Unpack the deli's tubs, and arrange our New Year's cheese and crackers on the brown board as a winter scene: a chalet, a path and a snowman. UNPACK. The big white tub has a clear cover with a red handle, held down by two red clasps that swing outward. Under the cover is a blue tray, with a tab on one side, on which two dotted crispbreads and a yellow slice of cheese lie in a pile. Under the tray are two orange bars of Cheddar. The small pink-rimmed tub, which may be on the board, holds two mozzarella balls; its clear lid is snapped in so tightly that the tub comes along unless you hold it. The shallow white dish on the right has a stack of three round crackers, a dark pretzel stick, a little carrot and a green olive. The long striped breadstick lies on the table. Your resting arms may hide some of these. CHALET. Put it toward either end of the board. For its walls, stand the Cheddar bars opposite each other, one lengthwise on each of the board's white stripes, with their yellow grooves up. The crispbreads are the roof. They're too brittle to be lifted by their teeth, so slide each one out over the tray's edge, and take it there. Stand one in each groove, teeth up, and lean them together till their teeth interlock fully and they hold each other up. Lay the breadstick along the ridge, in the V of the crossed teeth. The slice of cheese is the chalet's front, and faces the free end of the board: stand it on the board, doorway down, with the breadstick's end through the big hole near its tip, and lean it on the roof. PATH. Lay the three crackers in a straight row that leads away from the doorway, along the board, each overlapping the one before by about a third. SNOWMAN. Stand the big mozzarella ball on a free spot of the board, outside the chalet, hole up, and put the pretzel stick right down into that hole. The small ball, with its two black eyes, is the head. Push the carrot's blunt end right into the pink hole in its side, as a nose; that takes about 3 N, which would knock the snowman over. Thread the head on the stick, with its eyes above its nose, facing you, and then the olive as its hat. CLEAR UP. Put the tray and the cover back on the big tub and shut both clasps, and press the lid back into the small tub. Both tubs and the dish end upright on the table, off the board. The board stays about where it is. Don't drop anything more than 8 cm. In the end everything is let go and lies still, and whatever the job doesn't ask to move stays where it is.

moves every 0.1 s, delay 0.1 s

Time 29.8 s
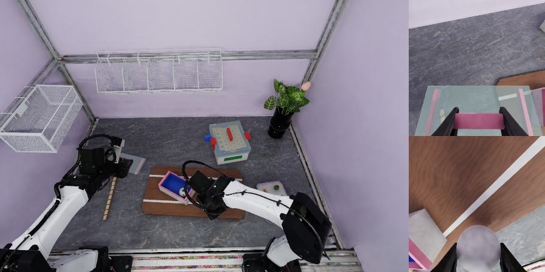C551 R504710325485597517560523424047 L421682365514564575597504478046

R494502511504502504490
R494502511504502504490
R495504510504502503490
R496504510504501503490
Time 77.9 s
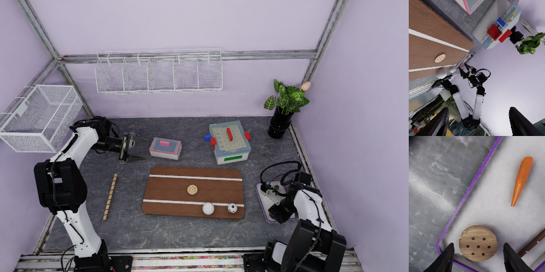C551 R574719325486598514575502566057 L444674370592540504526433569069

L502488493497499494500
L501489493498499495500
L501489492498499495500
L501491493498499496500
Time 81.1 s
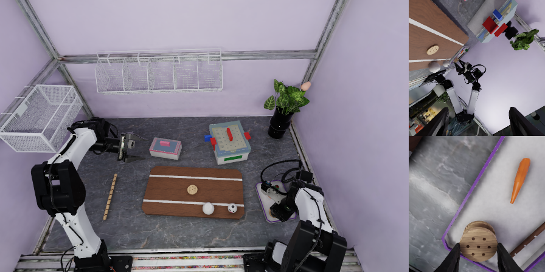C551 R573715325485598513575503567043 L445670369594534504521433571069

R457468509502489502490
R457477507501491503490
R459481508502493503490
R473485508502497502490
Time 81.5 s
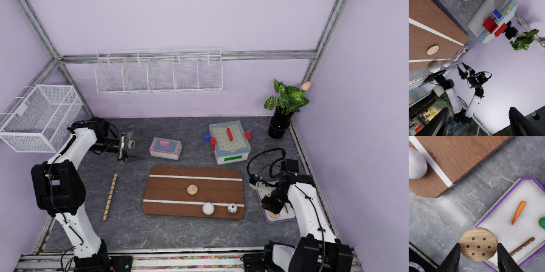C551 R561706329482598512562501578043 L445670369594534504521433571069

R472485511503497503490
R468486514504496503490
R459486516504492504490
R469488514504495503490
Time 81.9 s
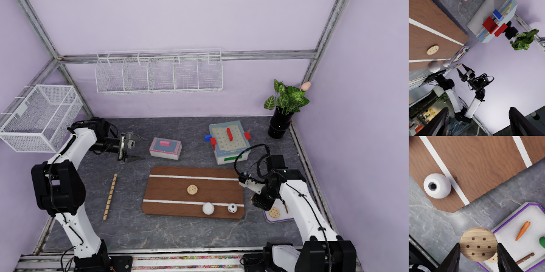C551 R551703330480597511555502584043 L445670369594534504521433571069

R470488517505496504490
R465488519505494505490
R456488522506491505490
R466489520506494505490
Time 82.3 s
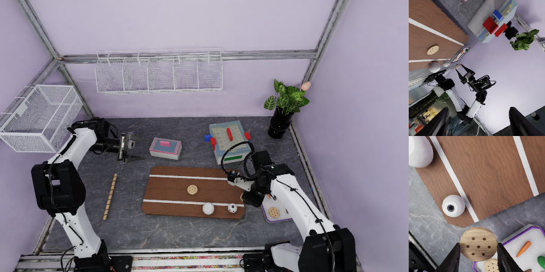C551 R541701333478597509546503589043 L445671369594534504521433571069

R465489520506494506490
R462489520505493506490
R452489522505490507490
R462490518505493507490
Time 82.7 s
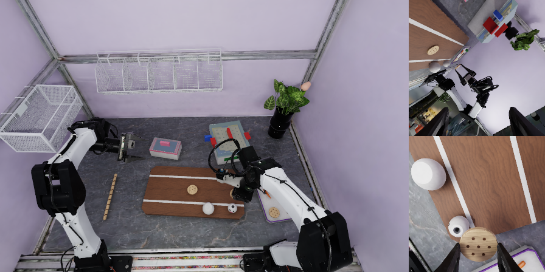C551 R530700336475597507536502593043 L445671369594534504521433572069

R463492518505494507490
R460492518505493507490
R450493521505489508490
R460493518504492508490
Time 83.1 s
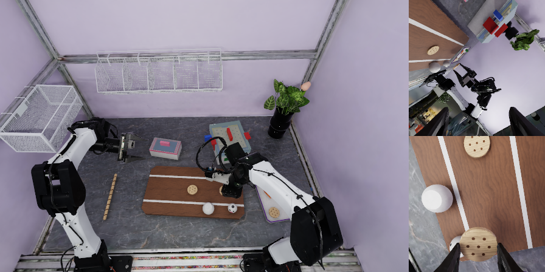C551 R520700340472596505527502596043 L445671369594534504521433571069

R462497518504492508490
R460500517504491508490
R451503519504488508490
R459501516504490508490
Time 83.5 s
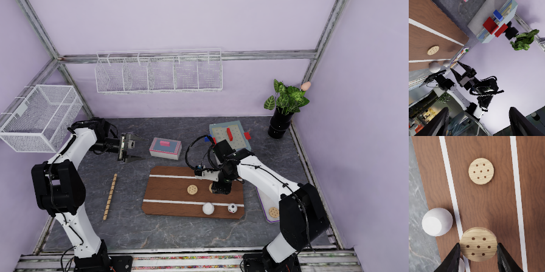C551 R510702343468595502518504598043 L445671369594534504521433571069

R464505515505491508490
R469508513505492507490
R469512513504492507490
R472509512504493507490
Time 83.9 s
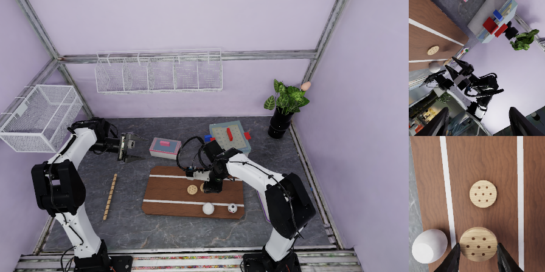C551 R501707345466594499510504599043 L445671369594534504521433571069

R479506511505496507490
R483504510505497506490
R486505508504498506490
R489507504503498504490
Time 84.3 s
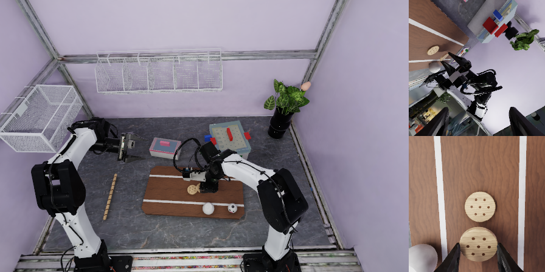C551 R498711348464593500507503600043 L445671369594534504521433571069

R491509502502498504490
R492509501501498503490
R492510501501498503490
R493510500501498503490
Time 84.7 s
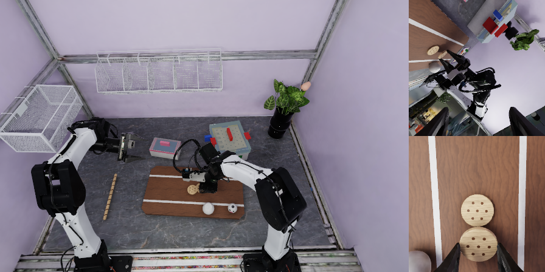C551 R497713348463593501507502600043 L445671369594534504521433571069

R493509500501498503490
R493506500501498503490
R492503501502498504490
R493502500501498504490
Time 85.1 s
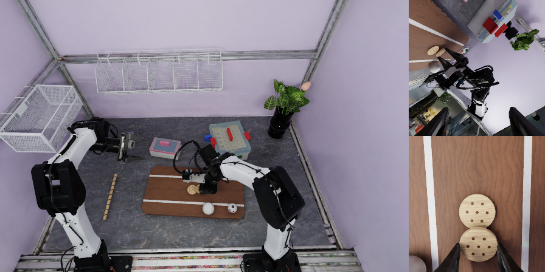C551 R497716348463593500506502600043 L445671369594534504521433571069

R493501500501499503490
R493500500501499503490
R494500500501499503490
R494501499
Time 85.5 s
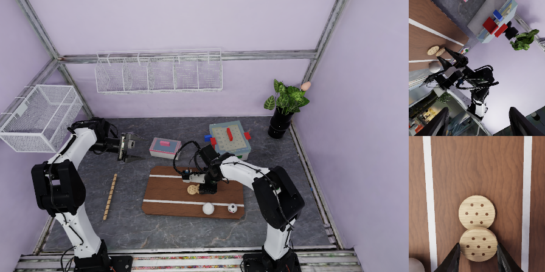C551 R496716349462593501506502600043 L445671369594534504521433571069

R496501499
R497500500
hold
hold
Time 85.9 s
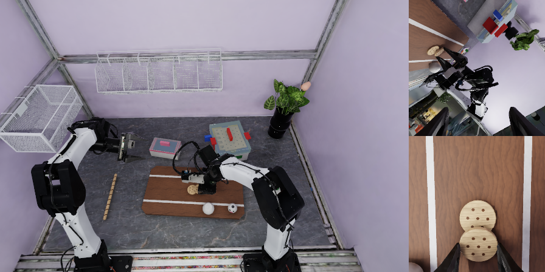C551 R495716348460592501505501600043 L445671369594534504521433571069

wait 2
R501500500500500500516
R501500500500500500516
R501500500500500500514
hold
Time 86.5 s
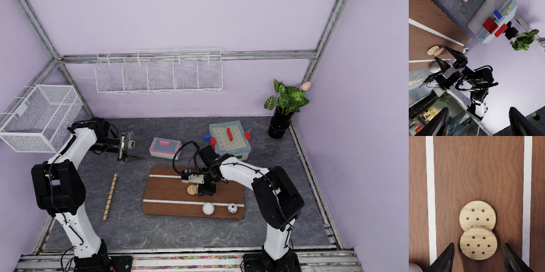C551 R495716348460592501505501600057 L445671369594534504521433571069

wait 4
R503482500
R505463500500501499500
R520452495501506498500
R534443493503511498500
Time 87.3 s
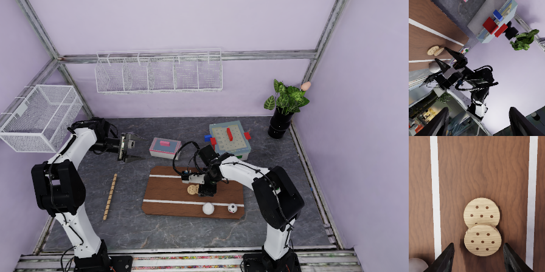C551 R496714347462592499505504600057 L445671369594534504521433571069

R547452489503514497500
R553469487500516495500
R554486483497516492500
R538495486497512493500
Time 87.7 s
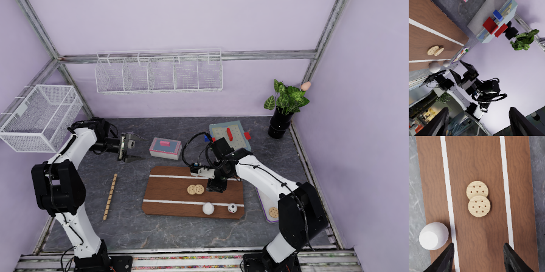C551 R507699345461592507516499599057 L445671369594534504521433571069

R538494487498512493500
R540492488499513494500
R549491487500516494500
R538492490500512495500
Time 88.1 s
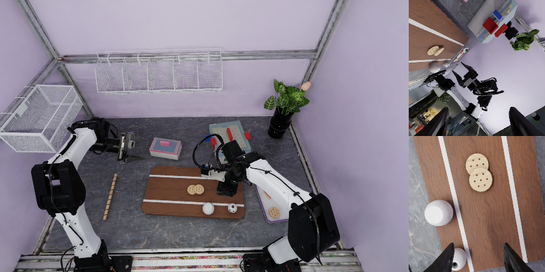C551 R518698342466594508527502596057 L445671369594534504521433571069

R538494489500512495500
R540496488499512494500
R549497485498515493500
R537495488499511494500
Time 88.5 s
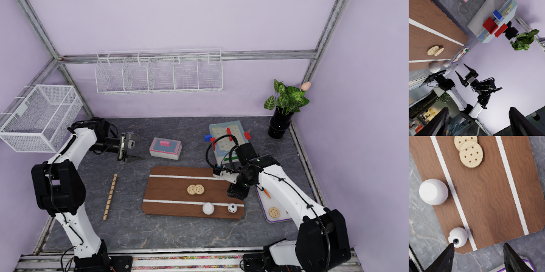C551 R529697339469594511539502592057 L445671369594534504521433571069

R537496487499510494500
R540499485498510494500
R548500482498512494500
R537498485499509495500
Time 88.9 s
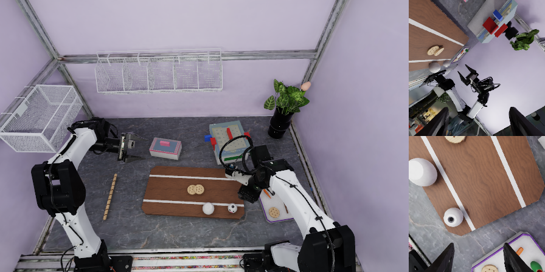C551 R541697336473595513551502586057 L445671369594534504521433571069

R535500485499507495500
R537504484498508494500
R545506482497510494500
R534504485498507495500
